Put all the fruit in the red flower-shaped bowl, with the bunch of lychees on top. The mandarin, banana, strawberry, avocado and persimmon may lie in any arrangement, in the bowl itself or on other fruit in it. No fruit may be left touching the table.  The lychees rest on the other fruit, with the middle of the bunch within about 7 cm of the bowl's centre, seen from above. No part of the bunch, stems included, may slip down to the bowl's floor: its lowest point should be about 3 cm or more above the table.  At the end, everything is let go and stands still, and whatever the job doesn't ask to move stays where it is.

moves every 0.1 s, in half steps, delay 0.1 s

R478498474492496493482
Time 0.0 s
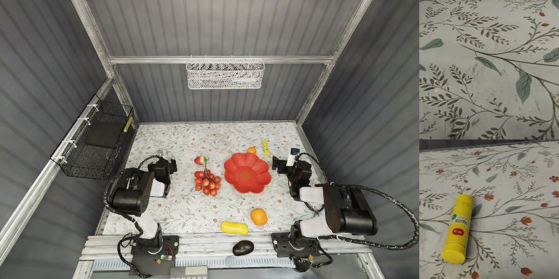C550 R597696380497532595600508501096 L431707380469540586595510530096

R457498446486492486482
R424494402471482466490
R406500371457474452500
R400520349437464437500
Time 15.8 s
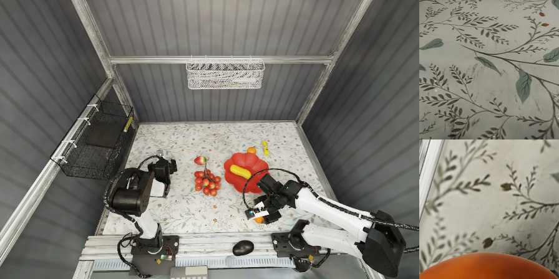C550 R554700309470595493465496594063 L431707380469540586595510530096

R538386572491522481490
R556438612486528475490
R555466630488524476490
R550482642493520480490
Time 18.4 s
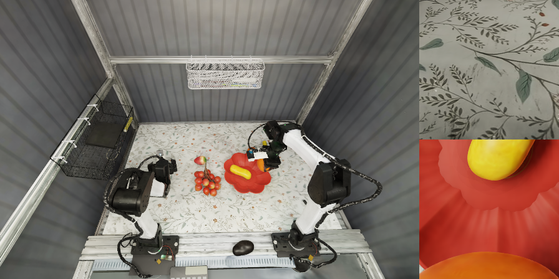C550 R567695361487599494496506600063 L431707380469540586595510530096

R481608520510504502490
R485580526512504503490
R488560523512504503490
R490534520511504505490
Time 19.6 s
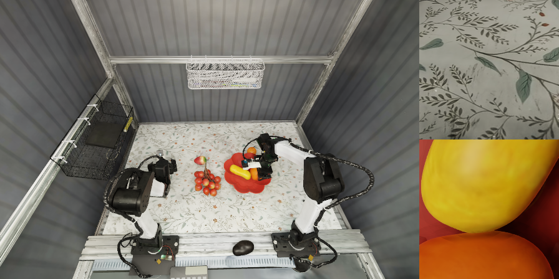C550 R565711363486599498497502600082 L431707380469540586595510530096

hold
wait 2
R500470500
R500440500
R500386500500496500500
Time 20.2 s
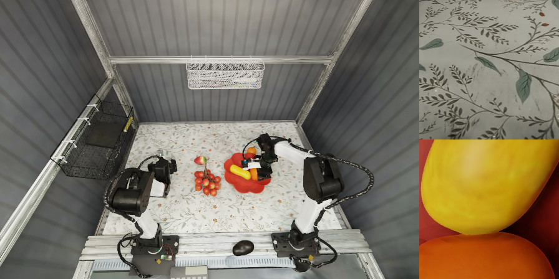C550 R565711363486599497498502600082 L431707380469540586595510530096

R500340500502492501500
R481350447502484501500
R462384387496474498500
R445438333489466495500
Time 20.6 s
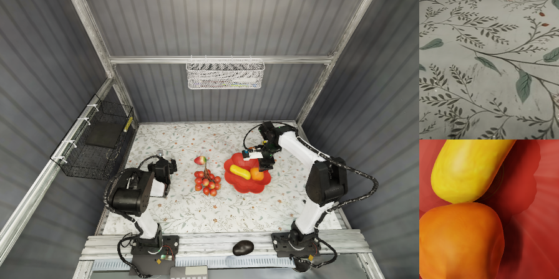C550 R562691365484599503494496600082 L431707380469540586595510530096

R440468324488464493500
R444488332492466494500
R443492343495468496500
R446492348499468497500
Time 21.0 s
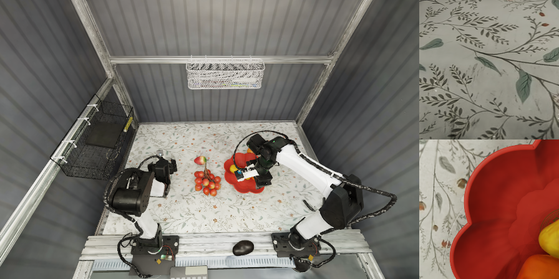C550 R549686337487599495470501595082 L431707380469540586595510530096

R444490352499470497500
R450492352499472497500
R455494352498474499500
R499508361500476500500
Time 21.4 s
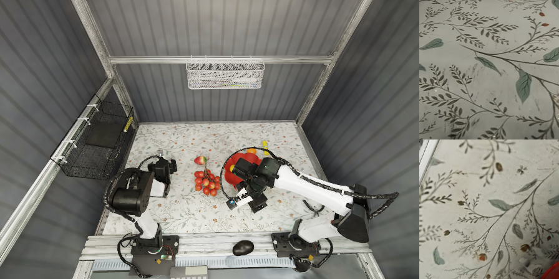C550 R538685311489599492448501585082 L431707380469540586595510530096

R534520376500478500500
R532538386501484503500
R503546387502486505500
R477544408501492507500
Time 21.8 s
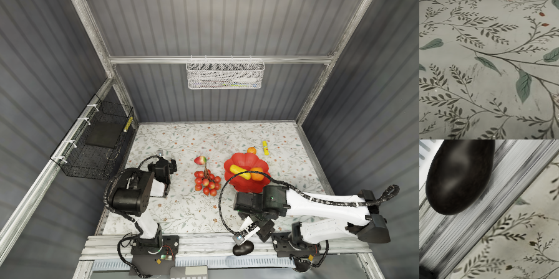C550 R543691285494599489432504573082 L431707380469540586595510530096

R465534432501500509500
R467516469501508509500
R474506489501508507500
R482500501500506504500
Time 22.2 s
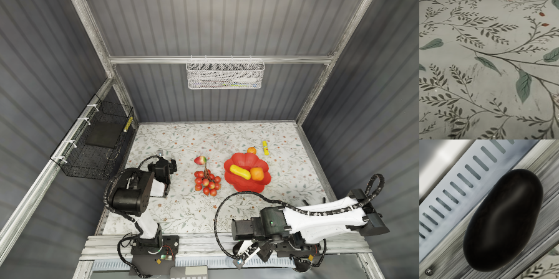C550 R540696277492599489430502571082 L431707380469540586595510530096

R488500504
R490500503
R492498503
R493498501
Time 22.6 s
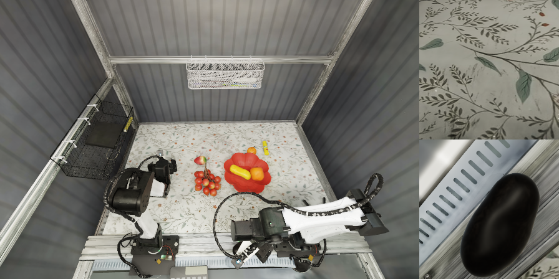C550 R539696277492599490431502572082 L431707380469540586595510530096

R495498502
R495498502
R497496501
hold
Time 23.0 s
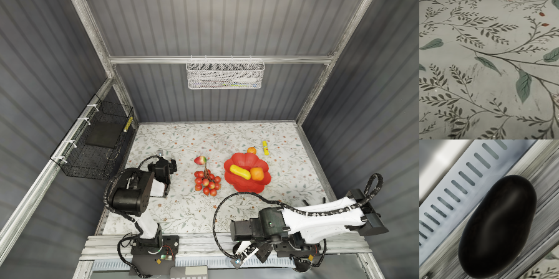C550 R539696277492599490431502572082 L431707380469540586595510530096

R497496501
R497496501
R497496501
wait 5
R496514498502514496500
R494528498503528493500
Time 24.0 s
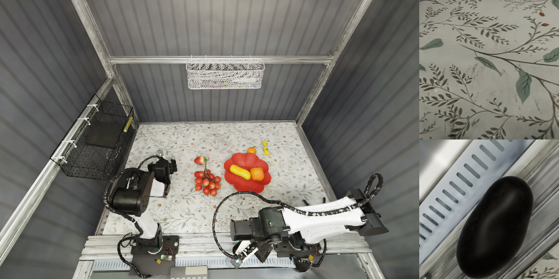C550 R539696277491599490431502573082 L431707380469540586595510530096

R493546497509552484500
R493560497510568480500
R497572497512568481500
R499578502512564486500
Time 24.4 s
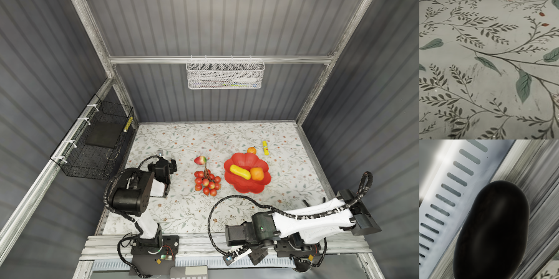C550 R536702276497600495449503586082 L431707380469540586595510530096

R504578502510544491500
R502574501506528496500
R500560500504514500500
R499548497502508501500
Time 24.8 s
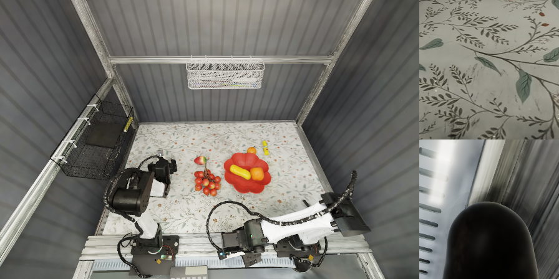C550 R536712276502600499468502595082 L431707380469540586595510530096

R501532498
R505522498
R509516499
R513514499
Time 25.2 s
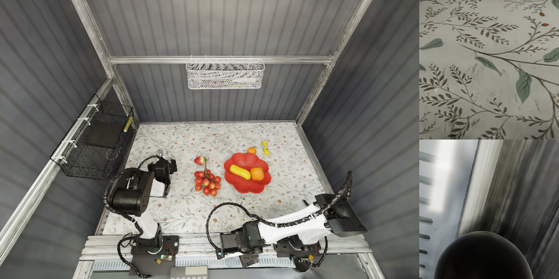C550 R534716276499600499470501596082 L431707380469540586595510530096

R515514500
R515512500
R509506499502500496460
R504502500501500498460
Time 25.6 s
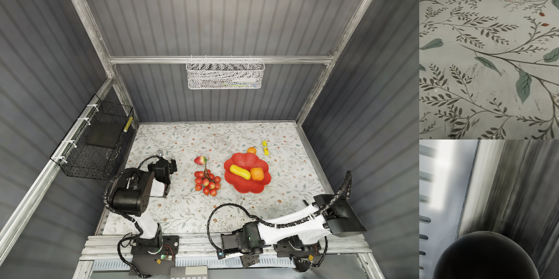C550 R536717276501600499471501596074 L431707380469540586595510530096

R502500501500500500460
R502500501500500500478
R502500501500500500481
R500498500500500500481
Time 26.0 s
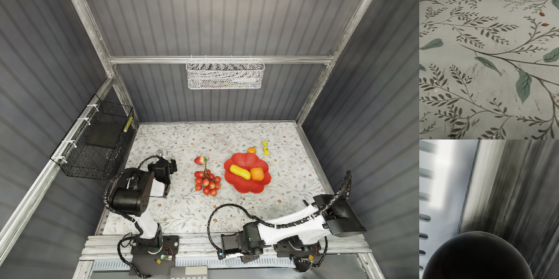C550 R536718276501600499471501596043 L431707380469540586595510530096

R500498500500500500481
R500470500
R500440500
R500386500502504501490
R496342500504508502490
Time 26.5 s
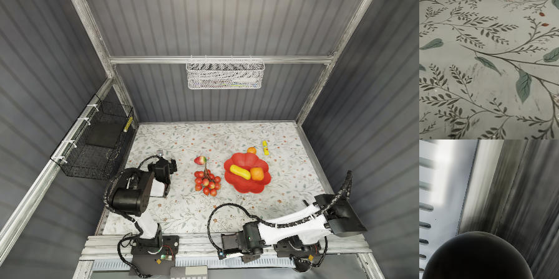C550 R537714276502600499471501596043 L431707380469540586595510530096

R510348543507514499490
R534376592510520491490
R557424640515524485490
R559448661518524483490
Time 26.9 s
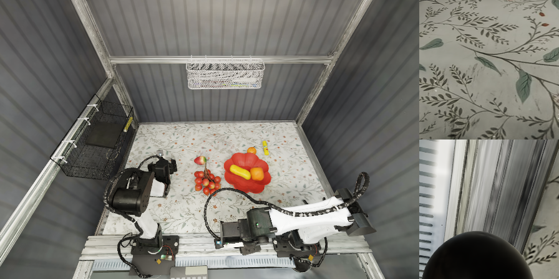C550 R535692287499600503484497599043 L431707380469540586595510530096

R551462661518520488490
R542466662518516494490
R533470663519516497490
R527474665519516497490
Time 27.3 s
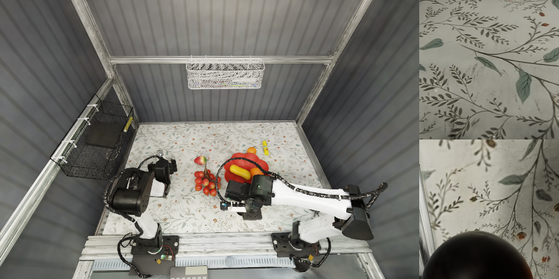C550 R542688314504599510502489599043 L431707380469540586595510530096

R523482665520514498490
R519484670522514500490
R516484673521514502490
R512482676522514505490
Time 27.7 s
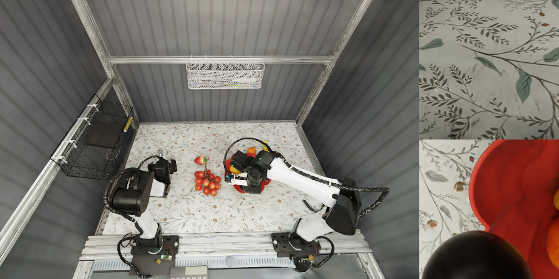C550 R547687339509598517516482597043 L431707380469540586595510530096

R512484671520512504490
R513486663518508503490
R509488631516504504490
R505488604512500503490
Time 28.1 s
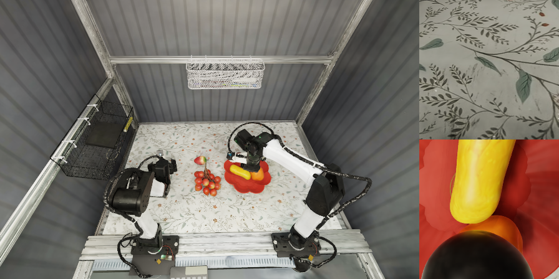C550 R551687365510597523526475593043 L431707380469540586595510530096

R502488559508498501490
R495486533506496502490
R498490514
R499490513
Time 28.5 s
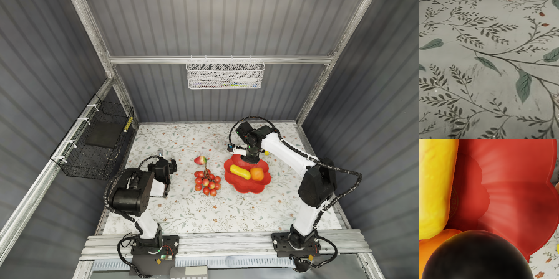C550 R551686371510596525527473593043 L431707380469540586595510530096

R497490512
R497490512
R496492509
R500496506
